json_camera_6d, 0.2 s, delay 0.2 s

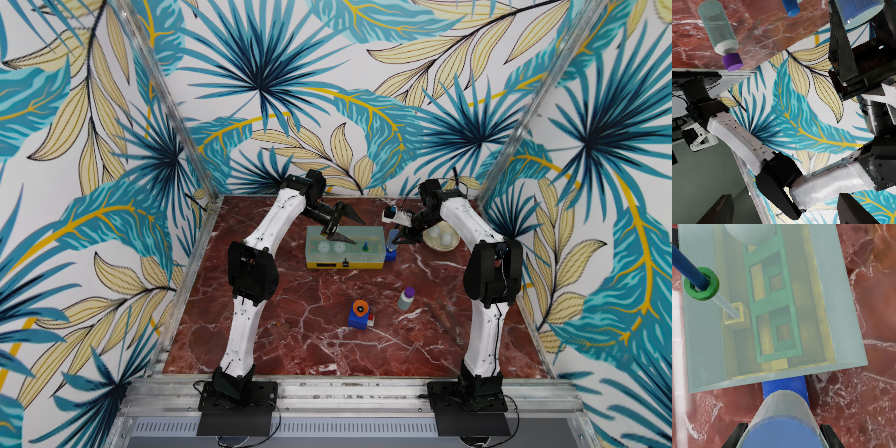R 201 43 944, -56 44 70, 18 -76 63, 40. L 59 23 802, 88 46 12, 43 -88 22, 59. Camera 889, 1 -62 -78
{"right": {"position": [0.201, 0.043, 0.944], "rotation": [-0.807, -0.477, -0.348, 0.178, -0.759, 0.627], "gripper": 0.040}, "left": {"position": [0.059, 0.023, 0.802], "rotation": [-0.204, 0.140, 0.969, 0.426, -0.879, 0.217], "gripper": 0.059}}

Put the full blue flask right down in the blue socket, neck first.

{"right": {"position": [0.201, 0.050, 0.953], "rotation": [-0.809, -0.469, -0.355, 0.170, -0.764, 0.622], "gripper": 0.030}, "left": {"position": [0.059, 0.024, 0.802], "rotation": [-0.204, 0.140, 0.969, 0.426, -0.879, 0.217], "gripper": 0.060}}
